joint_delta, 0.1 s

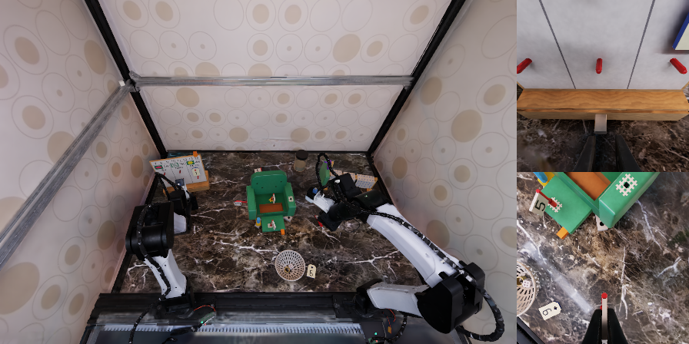R joints 23 73 64 -58 -8 -24, 253 -172 162, 27 28 -92, 74 -67 2, 3. L joints 8 107 34 44 -3 -1, 433 382 43, 86 19 -47, 21 -98 -1, 20. Camera -123 63 884, 64 -1 -77, -1 -100 1

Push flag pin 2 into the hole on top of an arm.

R475476446761390543497 L500500500500500500501
